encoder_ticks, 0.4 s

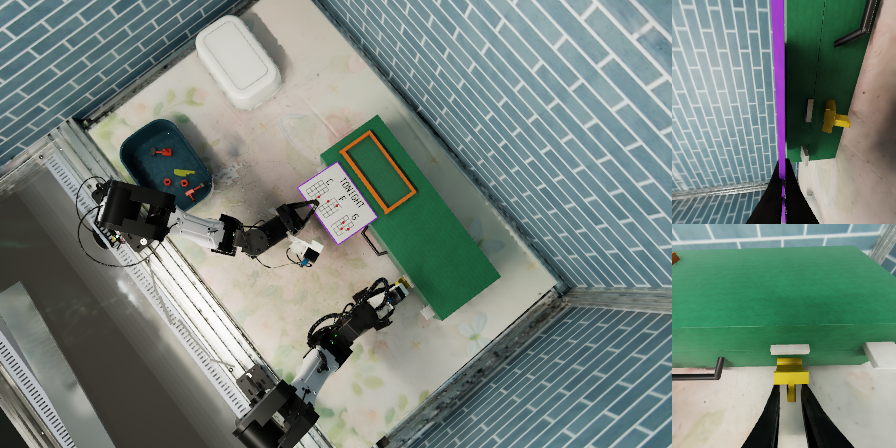R joints 7 95 30 35 9 5, 409 -282 64, 86 -5 -51, -6 -100 -1, 21. L joints -52 119 52 58 -48 83, 390 -1 119, 99 -8 -11, -11 1 -99, 4. Camera 307 -181 1269, 8 10 -99, 77 -64 0
2123,3134,2395,2443,2145,2109,21,1451,3405,2634,2710,1507,2991,4

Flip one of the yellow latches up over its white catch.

2119,3151,2443,2388,2140,2107,20,1456,3424,2637,2727,1503,2999,0
